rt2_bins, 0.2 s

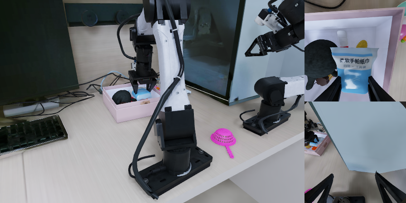R 111 -253 230, 83 -2 -55, 0 -100 3, 92. L 373 66 60, 20 -4 -98, -23 -97 0, 47. Camera -304 495 377, 75 -53 -41, -58 -82 0

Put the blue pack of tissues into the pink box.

0 128 128 128 128 128 128 0 128 129 128 128 128 128 250
